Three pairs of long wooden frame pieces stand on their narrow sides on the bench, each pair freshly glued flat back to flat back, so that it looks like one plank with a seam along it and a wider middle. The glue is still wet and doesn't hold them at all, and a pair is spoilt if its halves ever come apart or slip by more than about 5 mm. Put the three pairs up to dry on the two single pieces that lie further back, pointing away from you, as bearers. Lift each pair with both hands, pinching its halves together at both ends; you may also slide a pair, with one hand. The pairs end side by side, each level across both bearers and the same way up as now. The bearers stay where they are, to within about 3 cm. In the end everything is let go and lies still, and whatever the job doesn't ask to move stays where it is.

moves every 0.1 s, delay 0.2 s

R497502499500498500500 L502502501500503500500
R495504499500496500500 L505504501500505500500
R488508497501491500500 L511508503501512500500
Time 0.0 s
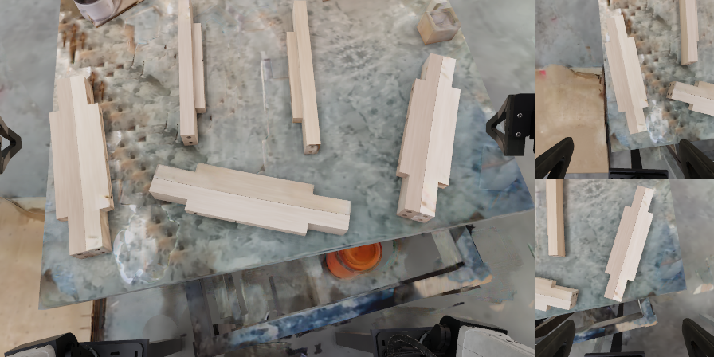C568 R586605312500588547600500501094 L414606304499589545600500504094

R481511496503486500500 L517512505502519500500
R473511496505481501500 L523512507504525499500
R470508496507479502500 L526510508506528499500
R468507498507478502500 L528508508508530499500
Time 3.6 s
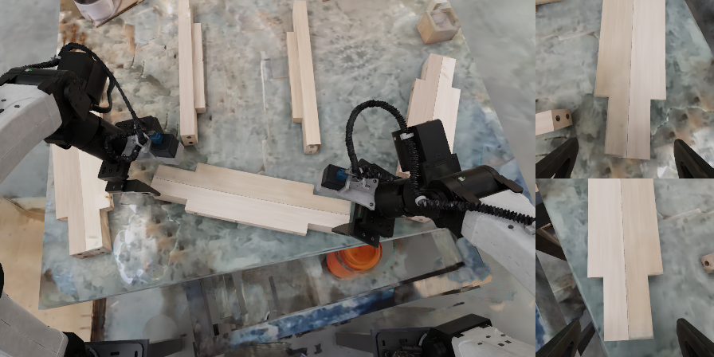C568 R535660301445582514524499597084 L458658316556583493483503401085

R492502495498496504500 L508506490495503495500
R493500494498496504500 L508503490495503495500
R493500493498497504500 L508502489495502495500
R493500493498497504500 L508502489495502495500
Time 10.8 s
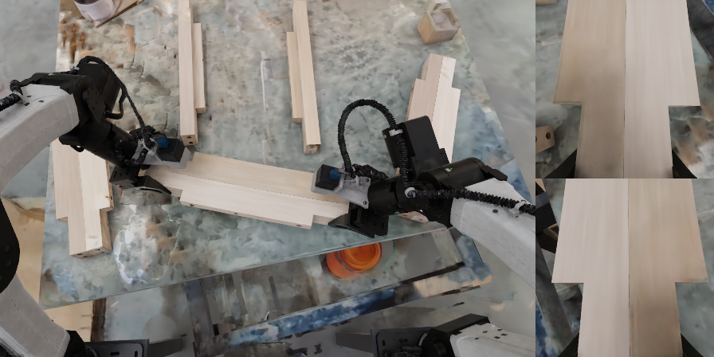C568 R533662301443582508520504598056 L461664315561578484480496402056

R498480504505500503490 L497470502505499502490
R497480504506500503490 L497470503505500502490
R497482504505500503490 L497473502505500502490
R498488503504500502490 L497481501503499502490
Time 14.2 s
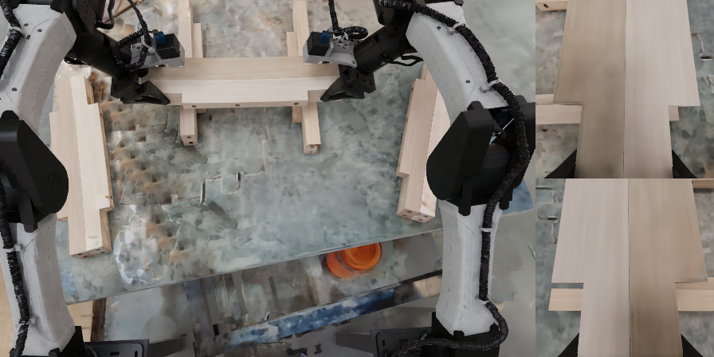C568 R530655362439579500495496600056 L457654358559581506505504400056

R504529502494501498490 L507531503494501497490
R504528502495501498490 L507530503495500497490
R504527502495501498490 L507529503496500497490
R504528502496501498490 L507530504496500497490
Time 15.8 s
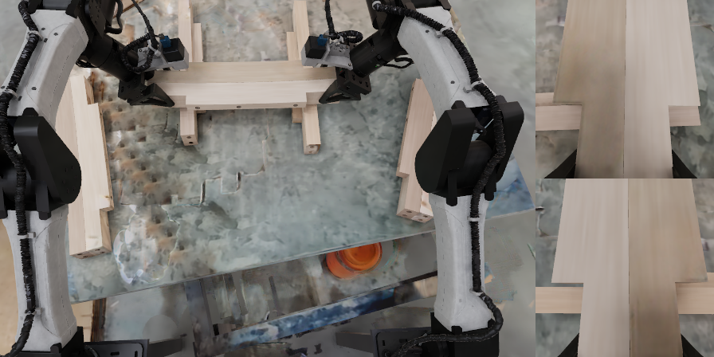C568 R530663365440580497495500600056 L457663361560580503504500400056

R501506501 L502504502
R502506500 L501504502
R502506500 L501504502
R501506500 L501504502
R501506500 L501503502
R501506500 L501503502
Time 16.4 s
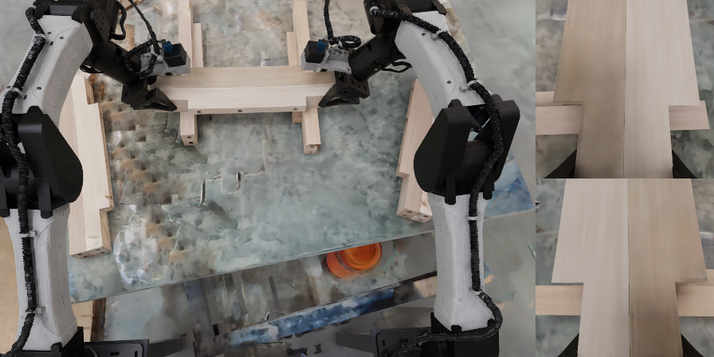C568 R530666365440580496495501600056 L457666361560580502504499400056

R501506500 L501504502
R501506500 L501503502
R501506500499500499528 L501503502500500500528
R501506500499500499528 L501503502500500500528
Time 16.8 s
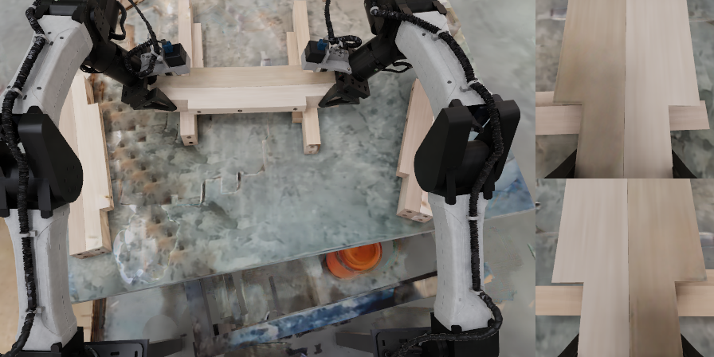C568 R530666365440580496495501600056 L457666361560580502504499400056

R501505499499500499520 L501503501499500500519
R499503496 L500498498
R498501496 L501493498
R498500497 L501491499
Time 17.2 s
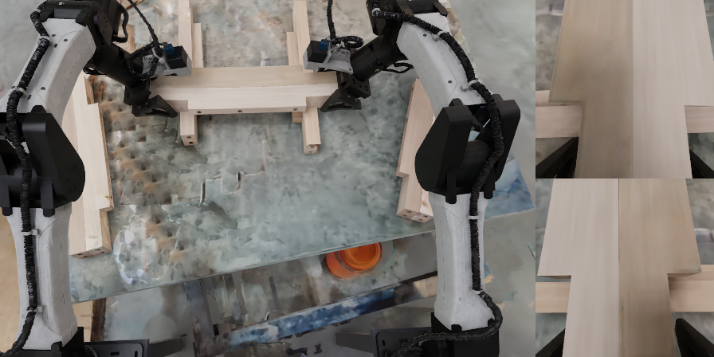C568 R531667366439579497496501600082 L457669362560580502504499400082

R500494498 L499489498
R502490498501501499500 L498488496
R508478499503502499500 L494484494499499500500
R512467499505504499500 L490481493500498500500
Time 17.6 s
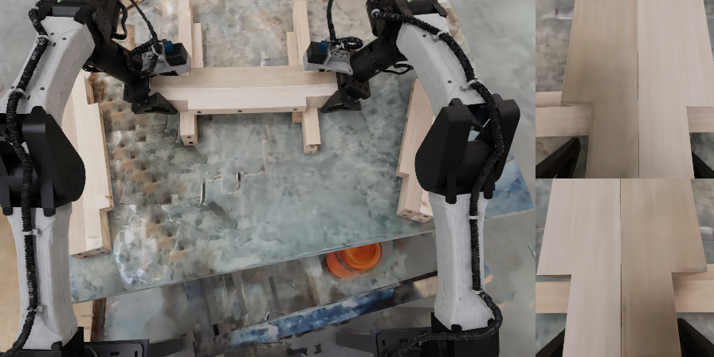C568 R531668366439579497496501600082 L457666363560580504505502400082

R517449502510505500500 L487474493502496500500
R521434506514507500500 L486465493504496500500
R525432502510510498500 L482452496508494500500
R527441494503512496500 L480443502512494500500
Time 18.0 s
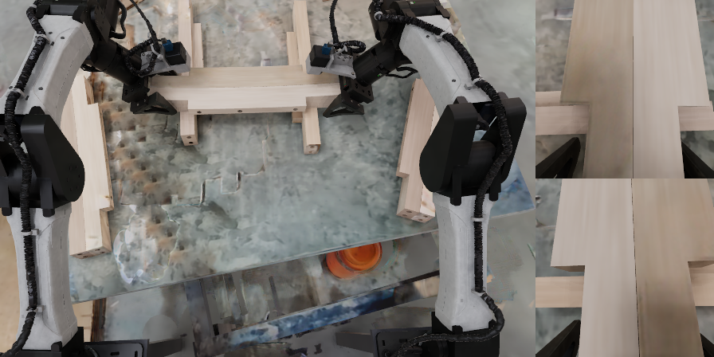C568 R534666363440580497498503600082 L457666362560580503505499400082

R526460483497517494500 L492448495509497500500
R526475472493522493500 L505457489505501500500
R525482470494526492500 L519471480499505500500
R523477481501528492500 L527479473495508500500
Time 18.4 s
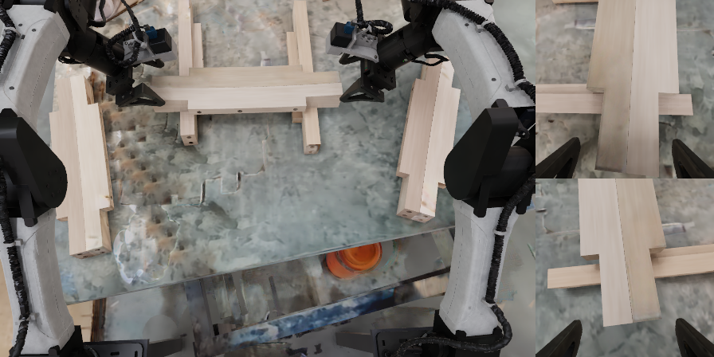C568 R541654361441581505509500600082 L453654361560579510509505401082

R523475490505529492500 L536480469495509500500
R523477494507530492500 L538481468497509500500
R524480494506530492500 L537483467498507500500
R524483494506530492500 L535482467499505500500
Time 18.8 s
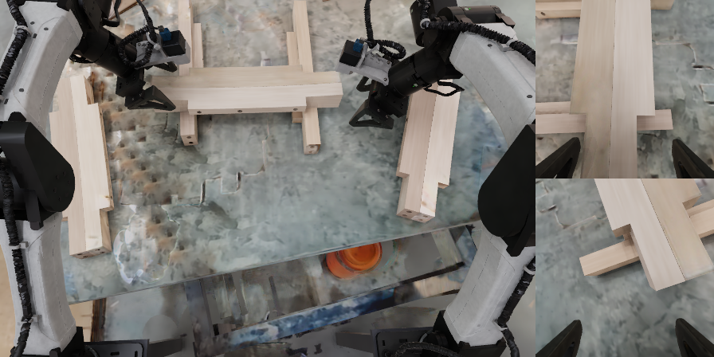C568 R546654349449586508531509595082 L462653356560580502503501400082

R519482500506523494500 L524480479503503500500
R519482500506523494500 L525480484506502499500
R519482498506524494500 L527483484506502499500
R517484496505521495500 L523485487506501499500
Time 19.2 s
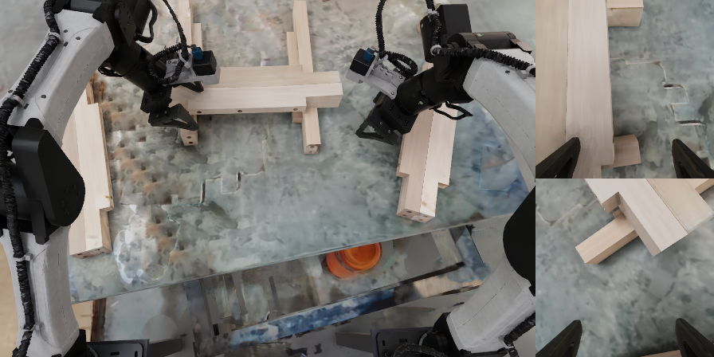C568 R551654344458589517552508585082 L473653345560580492495494400082

R518482495505522495500 L529484486507502499500
R518482495506523494500 L532485484507502499500
R516484495505520495500 L524484487507501499500
R517483493505521495500 L527484486507502498500
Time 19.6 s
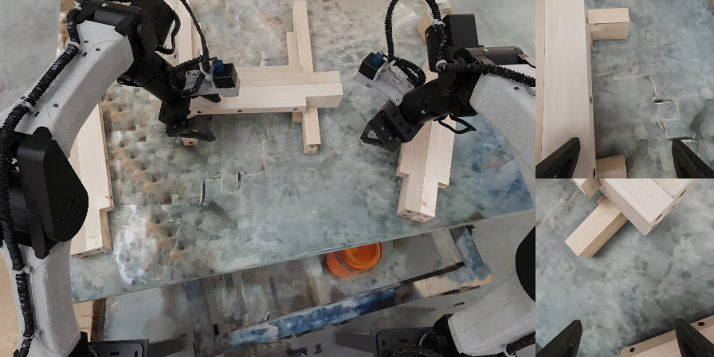C568 R556655339467592522569507572082 L483654339559580490492493401082

R518484494505523495500 L529485486507502498500
R516485494505520495500 L524486488506501498500
R517484493505522495500 L528486485506502498500
R518485492505523495500 L531486484507502498500
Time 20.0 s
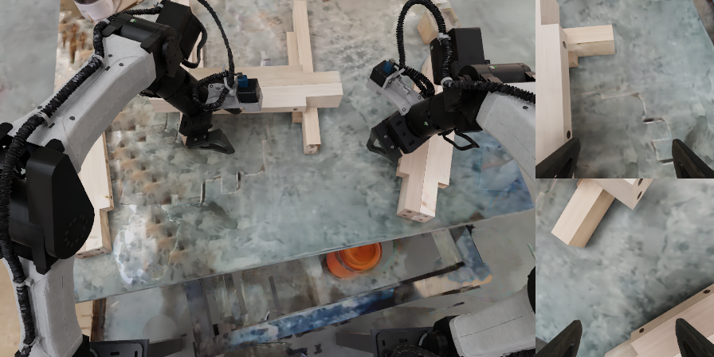C568 R559655334474594524579507561082 L491654334558580488489493401082

R516486493505520495500 L524485487507501498500
R516486492504521495500 L528485486507501497500
R517487491504523495500 L530485485507501497500
R515487492504520495500 L524485489506501497500
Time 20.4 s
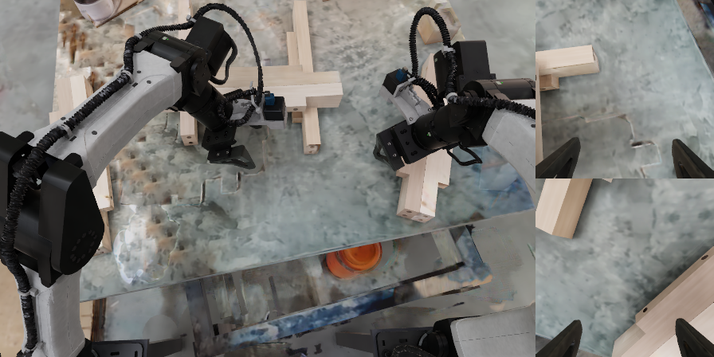C568 R563656329481595525589505546082 L500656327557581485485493401082

R516488489503521495500 L528486486506502497500
R517488488502523496500 L530487485506502497500
R515490488502519496500 L524488489506501497500
R516491484501521496500 L528489486506501497500
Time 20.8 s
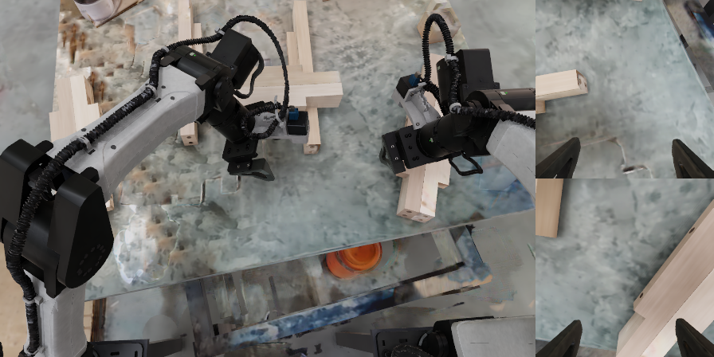C568 R566656326488596525595504530082 L509657322557581484483493402082

R519492481500523496500 L530491485506501497500
R517491483500520496500 L524491489506500497500
R518492483500521496500 L527493487506501497500
R518493483500521496500 L525495489505501497500
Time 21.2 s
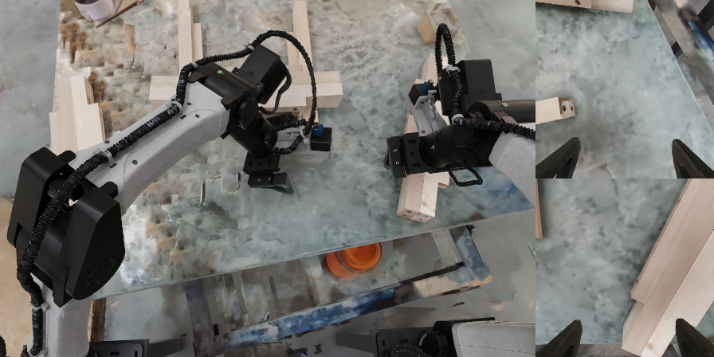C568 R569657321494597524599504511082 L519658315556581483479494402082

R519494482499520496500 L524496491505501497500
R520495481499521496500 L520500493505501497500
R520496482500520496500 L515504497504500497500
R519497482500519496500 L510507500504499498500
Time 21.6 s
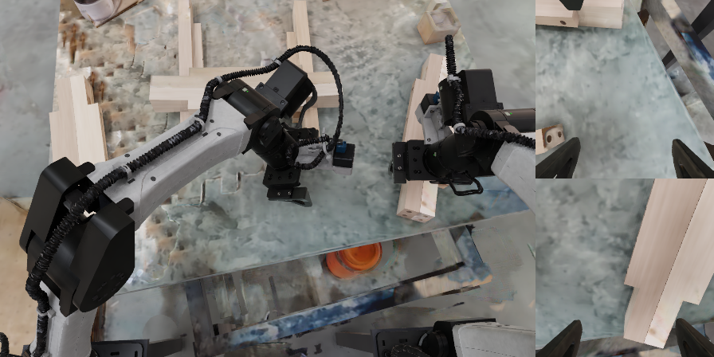C568 R571658317497598521600504497082 L526658310556581482477495403082

R517495485500517496500 L507508501503499498500
R515495490501514496500 L505506502503499498500
R514496491502512496500 L504505502
R514497491502510495500 L502504502
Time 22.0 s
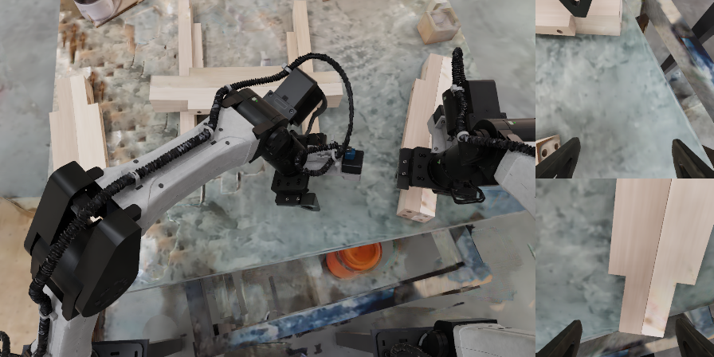C568 R574660313500598518599504483082 L529659309557580484477497403082

R513497493502510495500 L502503502
R513496496503509495500 L502503502
R512494498504508496500 L501503502
R511492499504506496500 L501502501
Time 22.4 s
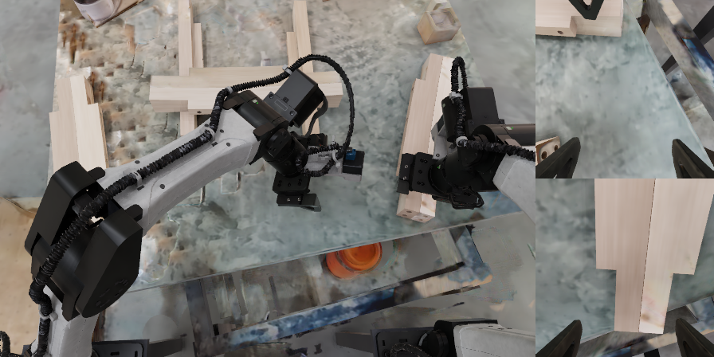C568 R575662310501599515597503477082 L529660309558580484477497403082

R510490501505505496500
R510490501505504495500 L502497501
R510490501505504495500 L501496500
R510490501505504495500 L500497500
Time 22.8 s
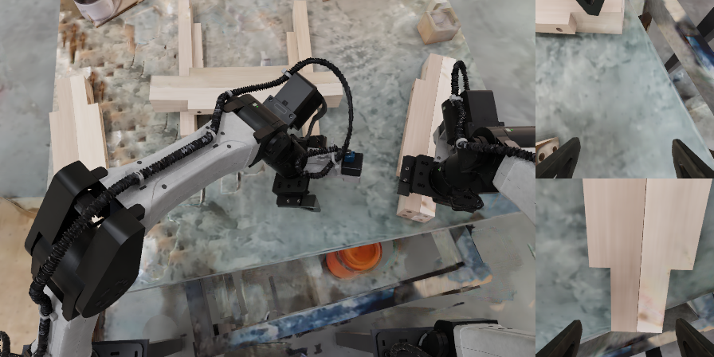C568 R575663309501599514597502474082 L529661310558580485477498403082

R508491501504504496500 L499497500
R506494501503503497500 L500496500
R503498500 L500496500
L500497500
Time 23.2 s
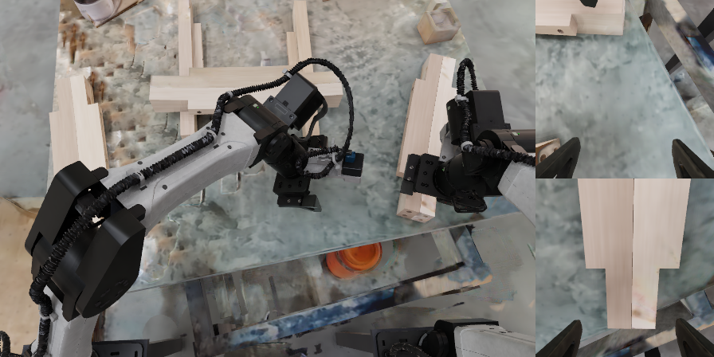C568 R577661309505598518596500471082 L529661310558580485477499403082

L500497500
L500497500
L500497500
L500497500
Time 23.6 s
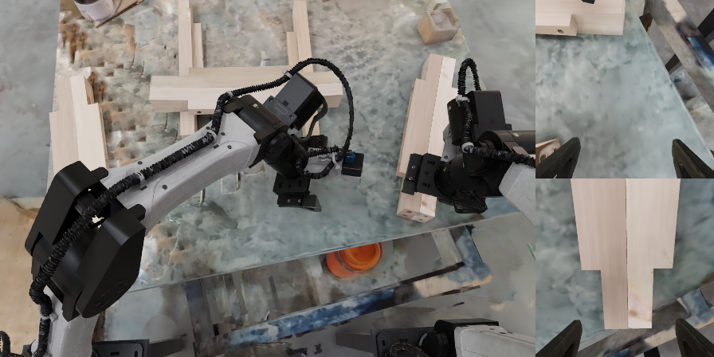C568 R578661309506598518595499470082 L529661310558580485477499403082

L500497500
L500497500
L499497500
L500497500
L500497500
L500497500
L500497500
L500497500
L500497500
L500497500
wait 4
R500506501
R500513502500498501500
R500523502
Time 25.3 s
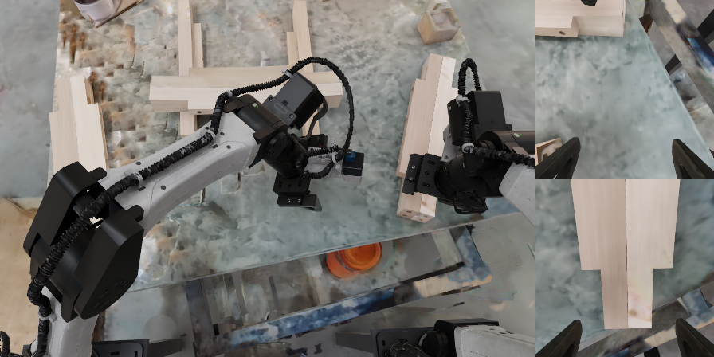C568 R578661309506598518595499470082 L529661310559580486477499403082

R500527504
R501526506
R501524507
R501521508
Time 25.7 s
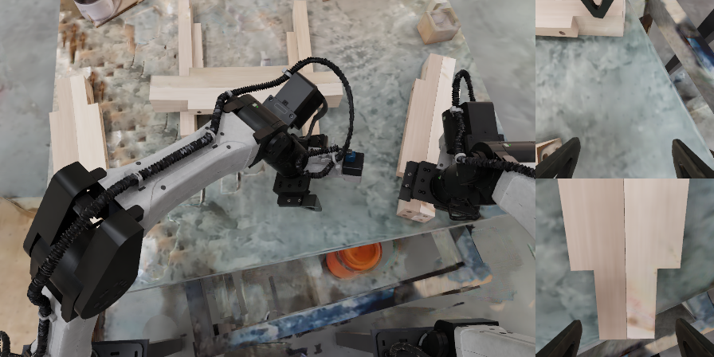C568 R578667308506598517595499470082 L529661310558580486477499403082

R500519507
R500518506
R500516505
R500514504
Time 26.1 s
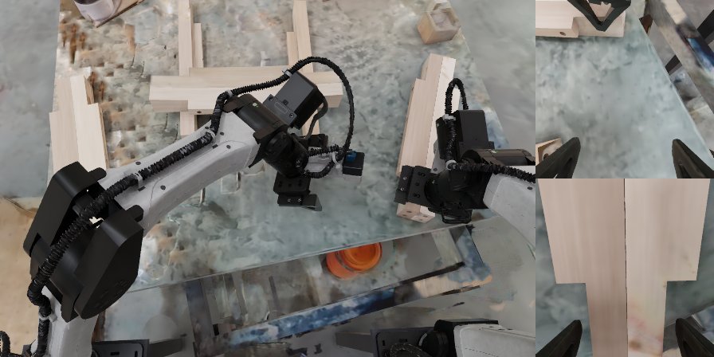C568 R578671308506598518595499470082 L530660310559580486477499403082

R500514503
R500514502
R500515502
R500512501
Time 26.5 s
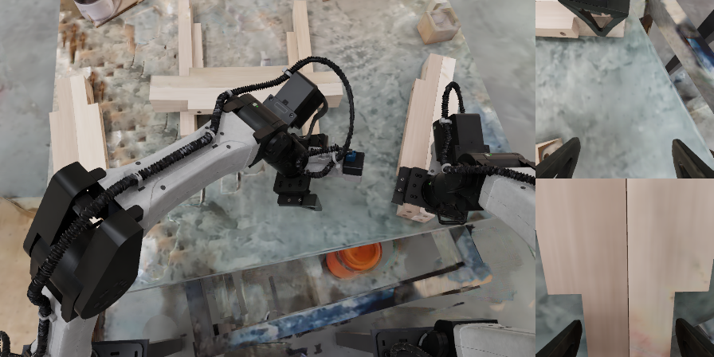C568 R578674309506598519595500470082 L530660310559580486477500403082

R500509502
R500507502
R500507501
R500507500
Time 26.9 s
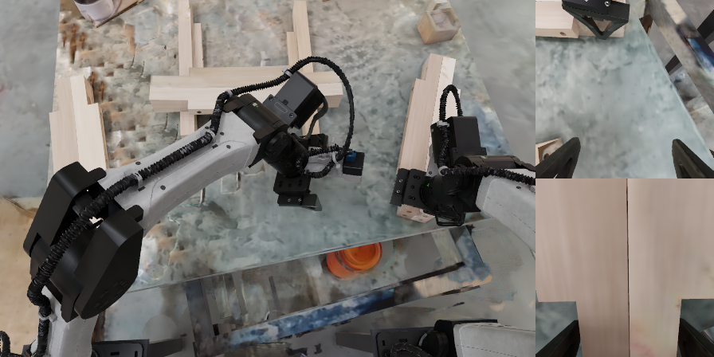C568 R578676309506598519595500470082 L530660310559580486477500403082

R500507500
R500506500498499500461
R500503500499499500461
R500501501500499500479
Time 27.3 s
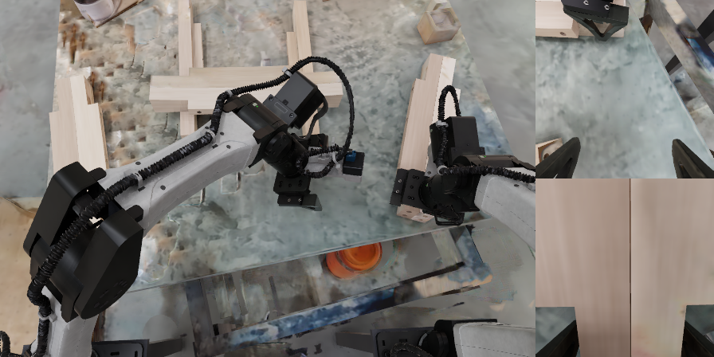C568 R578677309506598518596499471074 L530660310559580486477500403082

R500500501500499500489
R500500501500499500489
R500500501500499500489
hold
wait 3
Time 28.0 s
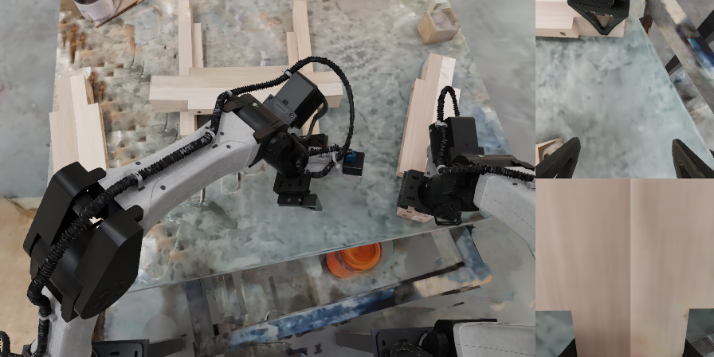C568 R578677309506598518596499471056 L530660310559580486477500403082

R500498500497500501490
R500495500494500502490
R501495499494499502490
R501495498495499501490
R504495494496497501490
R507495492497496501490
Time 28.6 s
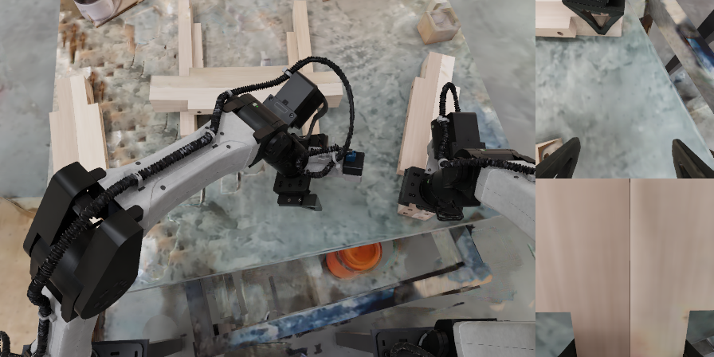C568 R579677310505599516596500472056 L530660310559580486477500403082

R512495488497494501490
R515495485497492500490
R519495481497490500490
R521495477497488500490
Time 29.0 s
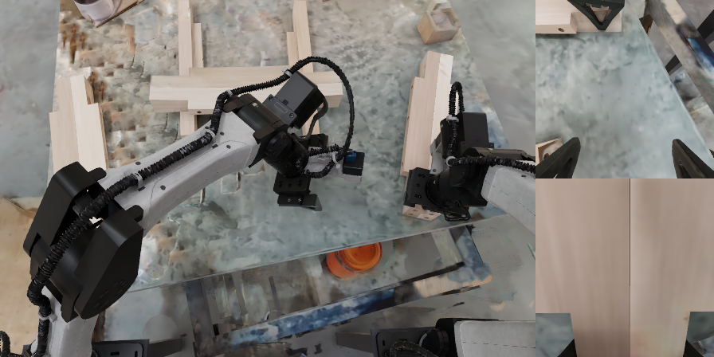C568 R582677310503599516598500478056 L530660310559580486477500403082

R523495473497487499490
R524495472497486499490
R525495472497485499490
R524495473498483499490
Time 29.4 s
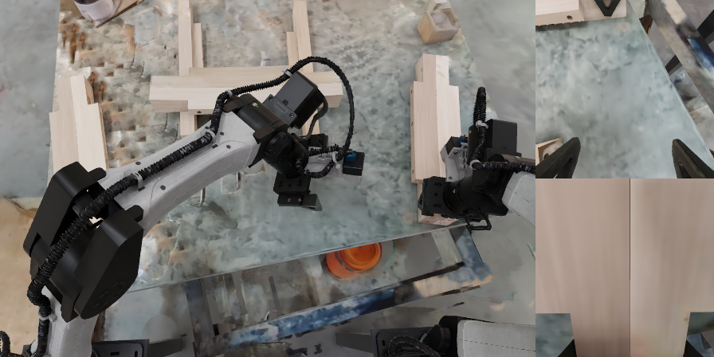C568 R590677305501599516600501490056 L530660310559580486477500403082

R523495473498482499490
R520495474498481499490
R518495476498481500490
R517495478498480500490
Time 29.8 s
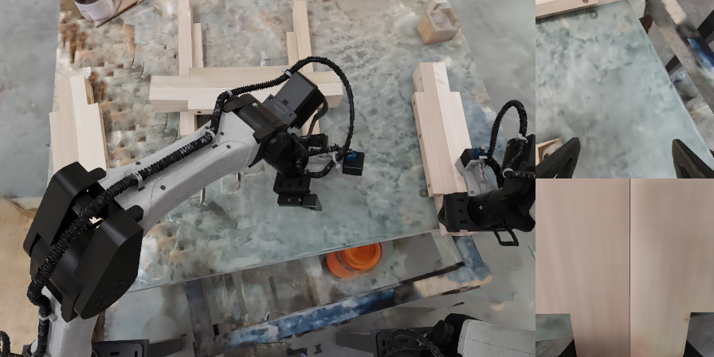C568 R598677300499599516600500503056 L530660310559580486477500403082

R515495479498480500490
R513495481498479500490
R509495483498479500490
R507495485498479501490
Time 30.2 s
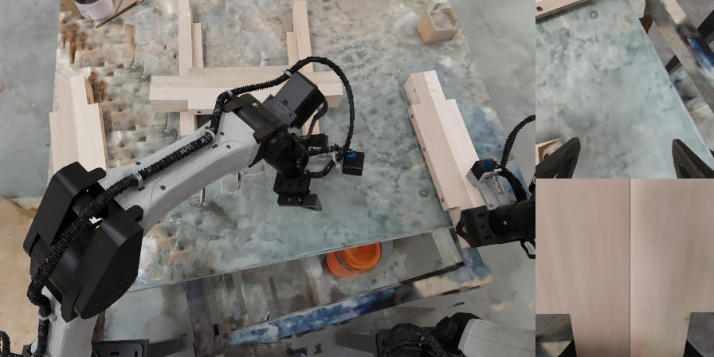C568 R605677295497599515598500519056 L530660310559580486477500403082

R504495487497479501490
R501495489497478502490
R498495490497478502490
R495495490496478503490
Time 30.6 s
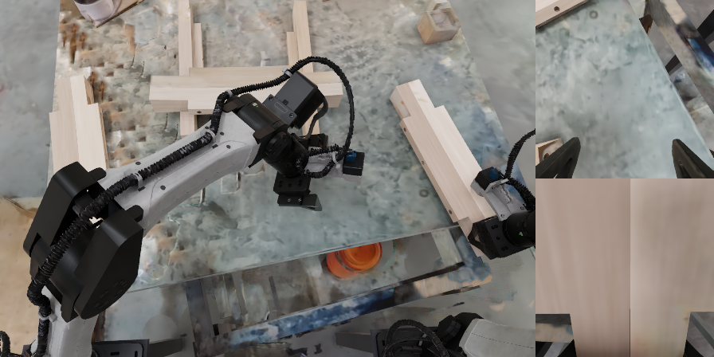C568 R610677293497599516593497536056 L530660310559580486477500403082

R492495489496479503490
R490496489495479504490
R489496488495478505490
R488496488494477505490
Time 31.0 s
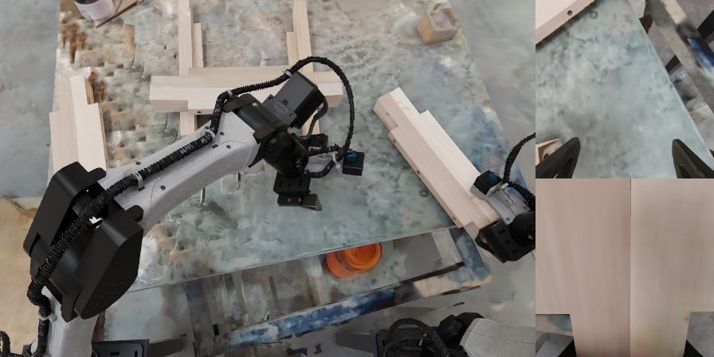C568 R612677293497599516586494551056 L530660310559580486477500403082

R487496486494477506490
R486496485494477506490
R486496484493477506490
R486496484493477506490
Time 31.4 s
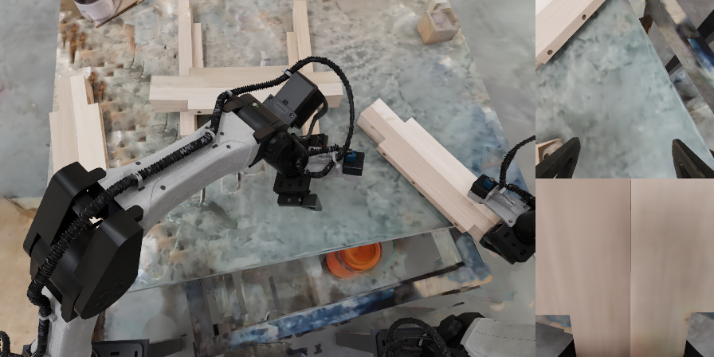C568 R613677293496599515575493565056 L530660310559580486477500403082

R486496484493478506490
R486496483493478506490
R486496483493478506490
R486496483492477506490
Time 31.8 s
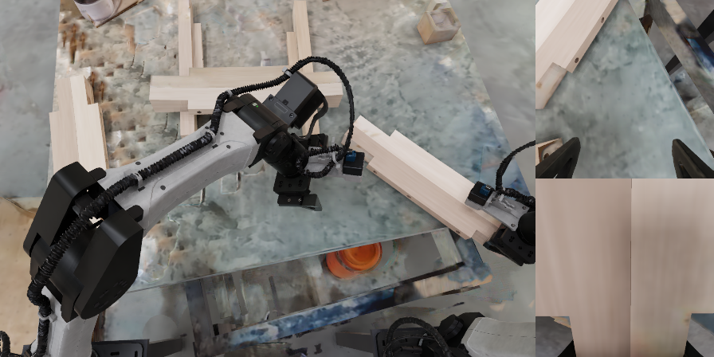C568 R614677293495599514562492578056 L530660310559580486477500403082

R485496483492477506490
R483496483492477506490
R479496484492478506490
R476496485491478506490
